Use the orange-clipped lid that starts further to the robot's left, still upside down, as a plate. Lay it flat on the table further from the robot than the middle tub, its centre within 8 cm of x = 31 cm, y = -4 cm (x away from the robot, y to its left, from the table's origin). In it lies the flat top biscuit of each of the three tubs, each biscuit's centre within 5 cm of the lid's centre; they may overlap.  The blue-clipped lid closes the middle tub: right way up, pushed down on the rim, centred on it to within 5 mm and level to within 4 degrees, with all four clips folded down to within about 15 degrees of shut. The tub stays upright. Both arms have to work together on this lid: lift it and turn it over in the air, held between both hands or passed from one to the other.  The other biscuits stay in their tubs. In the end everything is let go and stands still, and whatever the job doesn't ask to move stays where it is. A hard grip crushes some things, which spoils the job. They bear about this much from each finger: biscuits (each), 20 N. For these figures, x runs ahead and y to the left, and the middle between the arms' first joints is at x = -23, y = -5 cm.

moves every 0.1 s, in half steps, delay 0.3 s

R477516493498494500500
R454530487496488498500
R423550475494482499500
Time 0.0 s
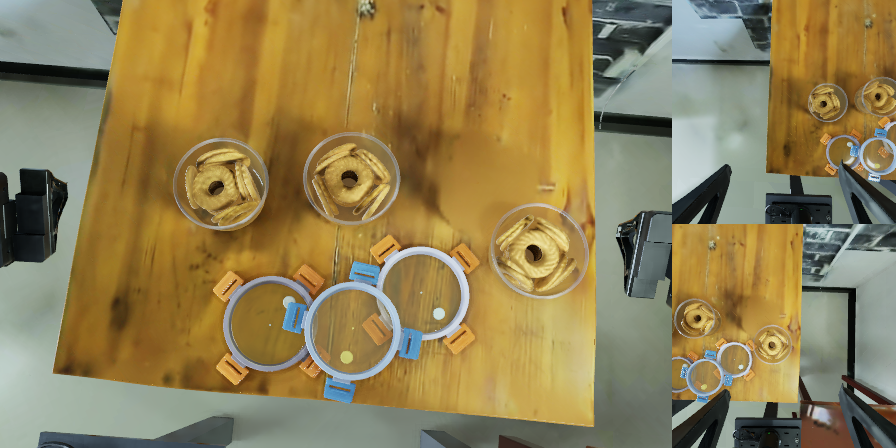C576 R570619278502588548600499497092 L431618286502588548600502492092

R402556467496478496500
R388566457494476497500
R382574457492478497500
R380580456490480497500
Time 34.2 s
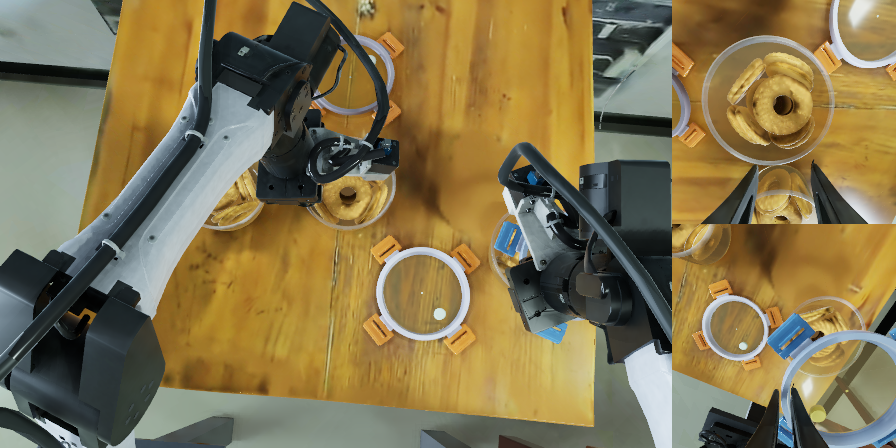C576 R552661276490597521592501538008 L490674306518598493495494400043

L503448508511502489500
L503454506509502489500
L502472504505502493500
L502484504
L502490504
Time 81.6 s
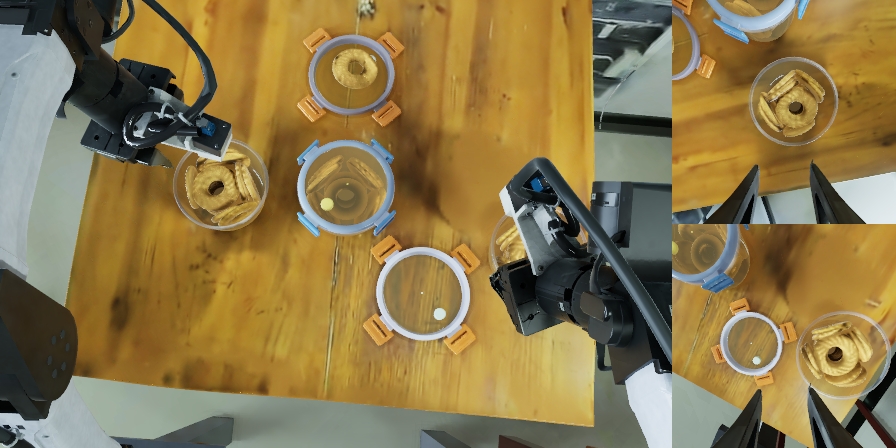C576 R550664277479594529594511533038 L452664315525596493464502407041

R538532496497520488500 L486518487495500505500
R531528488495514491500 L486518487495500505500
R527522487495510491500 L489514489
R523518489497508490500 L493508493
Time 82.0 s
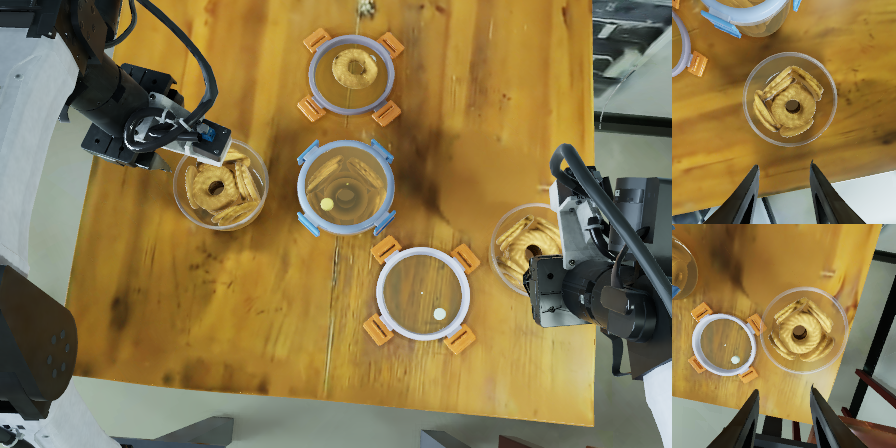C576 R558663276492596527599505512041 L451665315524597492463501407041

R523518489497508492500 L496502498
R523518489497506492500
R517512490497506494500
R511506495
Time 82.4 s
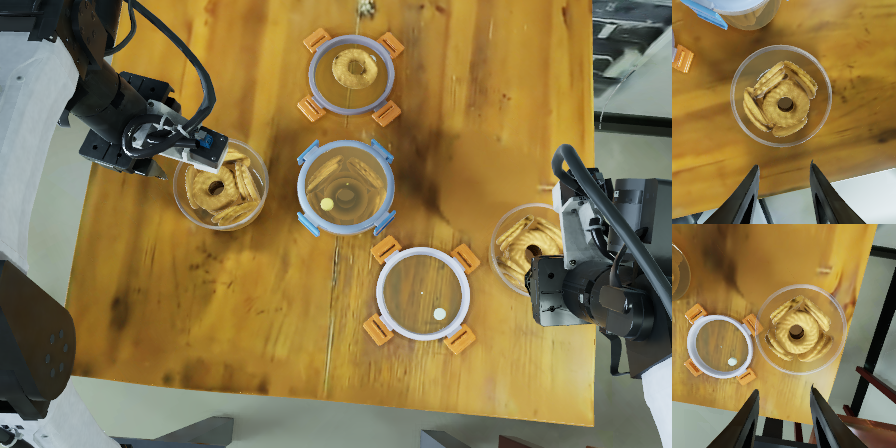C576 R559665276493596527599504509041 L450667313522597489463498407041

R506502499
hold
hold
hold
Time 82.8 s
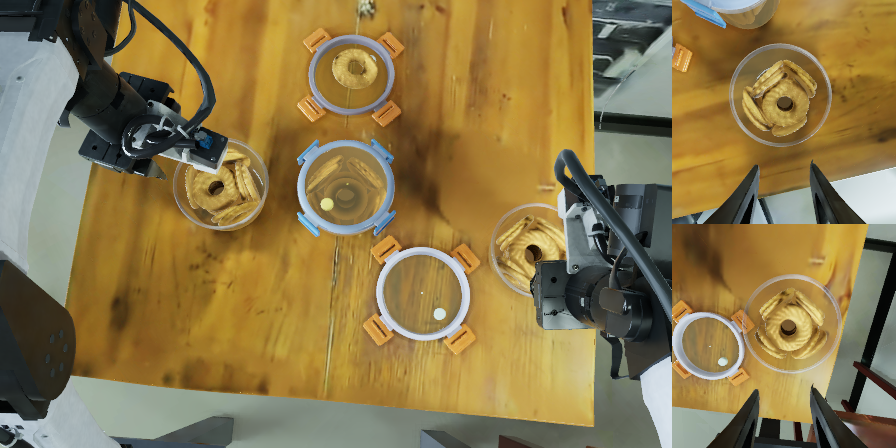C576 R561667275496597525600502507041 L450668313522597489463498407041

hold
R498510518498498500500 L521508493502506504500
R496520539494496501500 L541518485503512506500
R494536555488496499500 L558532475503516510500
R494534567490494499500 L567540470501518510500
R495516559 L547534474499510508500
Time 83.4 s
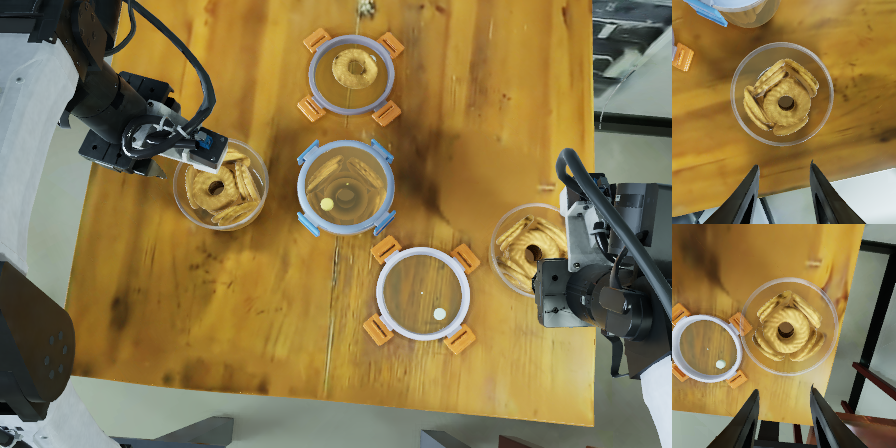C576 R562667275497596526600501506041 L450668313522597490463499407041

R493516543 L526536481497504506500
R492520533502496500500 L515538488499500506500
R489516525 L513532490
R487522514 L513530488
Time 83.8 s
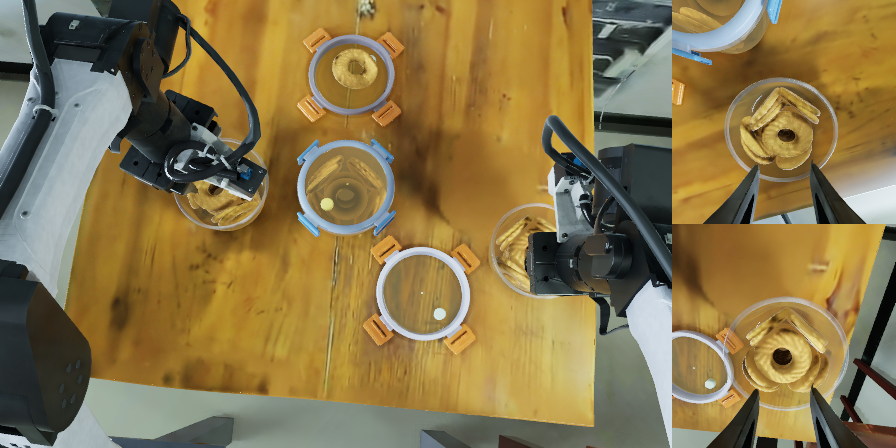C576 R562675282497598518600502506041 L459673310517598492453501412041

R489522511 L509530493
R489524505 L509530491
R488526497494494499517 L509524491494500503517
R488520497494496499517 L509520491494500501517
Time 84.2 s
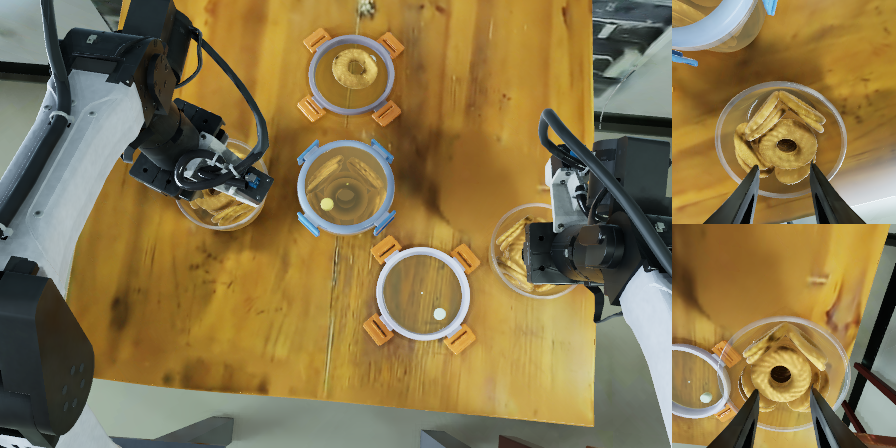C576 R563678286497598521600502506041 L459677310516598492453501412041

R488514499496496500520 L509518491494500501520
R490512497496496500513 L509518491494500501513
R490514497496496500506 L509520491494500501507
R490512497496496500500 L509520491
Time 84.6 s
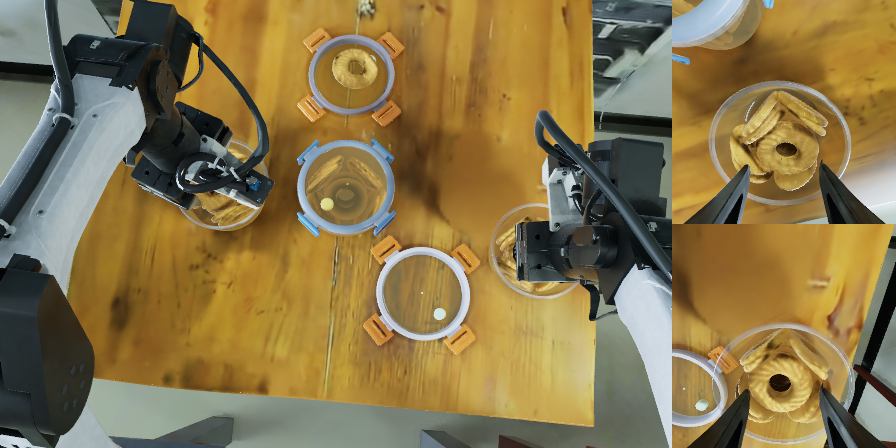C576 R563680286498598521600501506061 L459679310515599493453501412061

R490516499496496500500 L509526491
R490522499496496500500 L509528493
R490526497496496500500 L507530493
R489526495494496501500 L503532492494498501500
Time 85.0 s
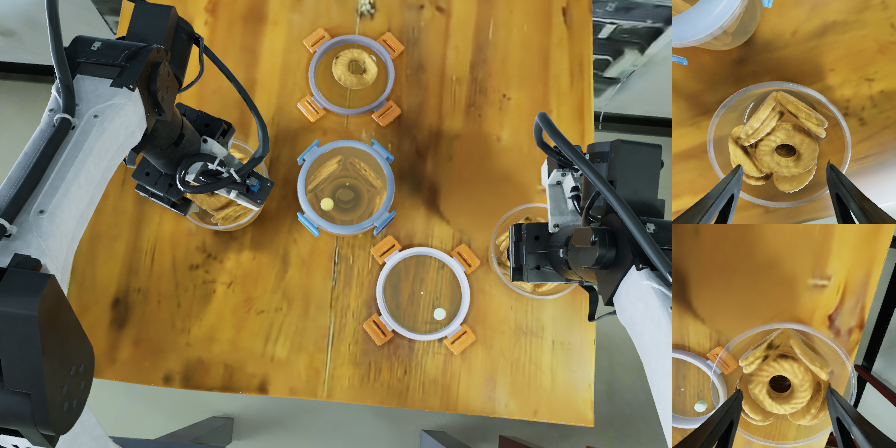C576 R563680286498598521600501506070 L460679310515599493453501412070

R490520497494496501495 L503532490492498501495
R490516497494496501495 L503532488492498503495
R490514497496496500494 L502530486490498503494
R488512497496496500494 L500530484488498503494
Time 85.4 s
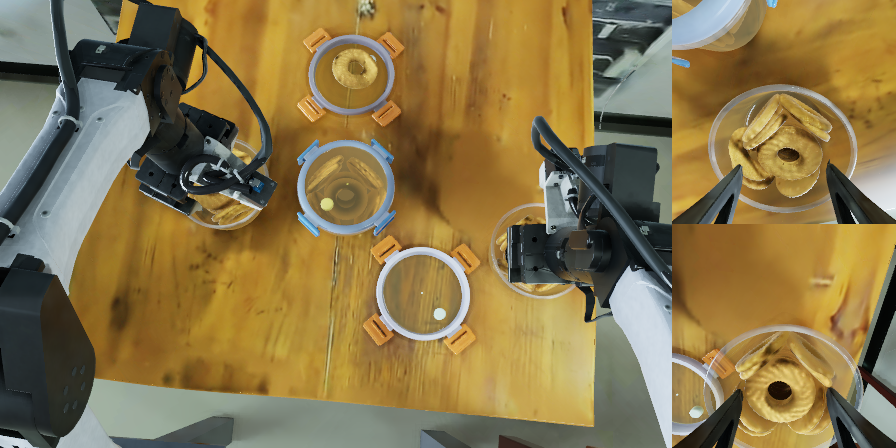C576 R563682286498598521600501506069 L460680310516599495453503412069

R488512497494494503494 L500530484488498503494
R488510497494494503494 L498530482488498503494
R490506499496496502495 L498528482488500503495
R492504499 L498528482488500503500
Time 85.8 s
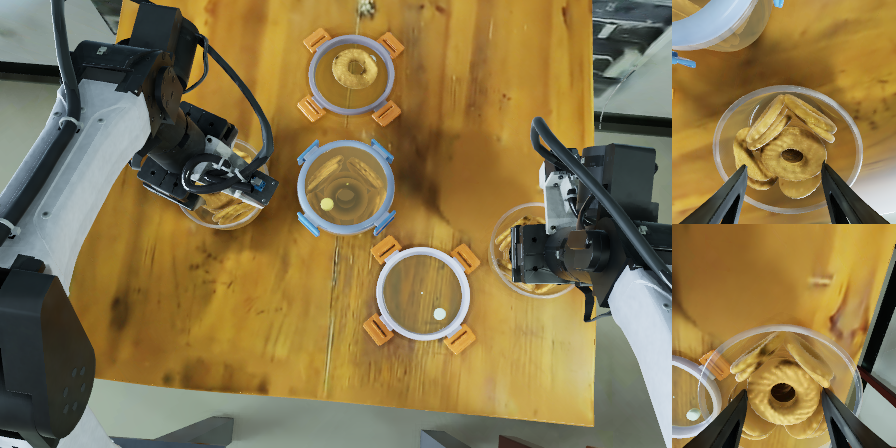C576 R563683286498598521600500506060 L461680311516599496453504412061

R494504499 L498528482488500503500
R494504499 L498528482489500505500
R496504498498498500507 L498528482488500503500
R496502498 L498528482488498503500
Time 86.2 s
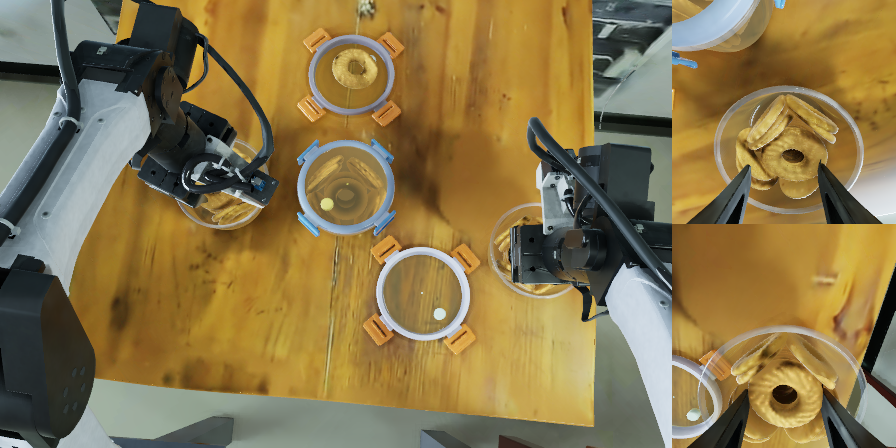C576 R562684286498598520600500507058 L461680311517599496453504412056

R496502498 L498528482489500505500
R498502498 L498528482489500505500
R498504498 L498528482488500503500
L498528482488500503500
L498528482489500505500
L498516482488500503500
L498502482488500503500
L498492484490500503500
L499484490492500503500
L500482500496500502495
L503480512502500502495
L504486514504500502494
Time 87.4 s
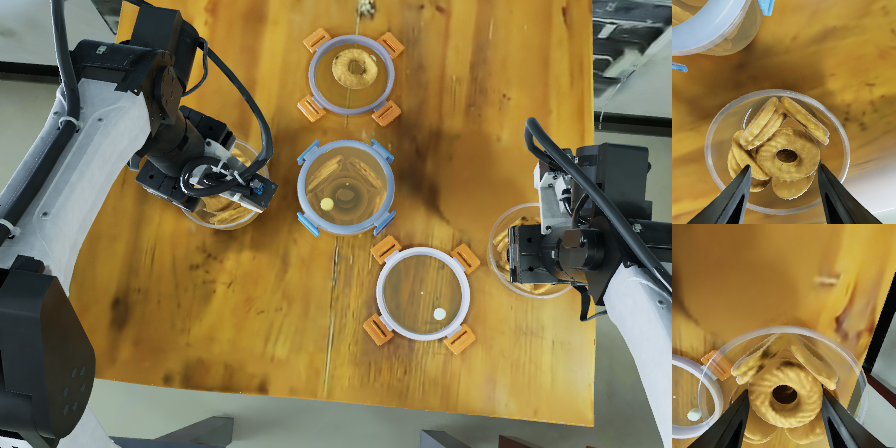C576 R562684286498598520600500507058 L461680309516598493453501412055

L503490510502500502494
L503496510502500502494
L503502510502500502494
L503506510
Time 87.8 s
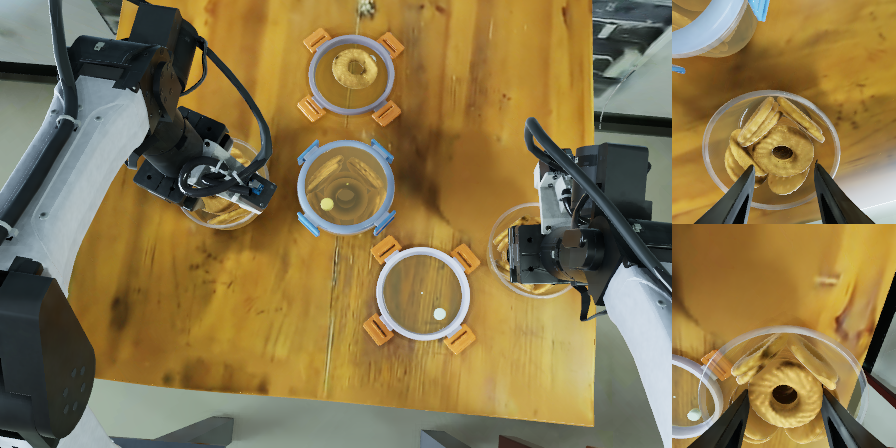C576 R562684286498598520600500507058 L460678308515598490453499412048

L503510506
L505514505
L502518502
L504518498
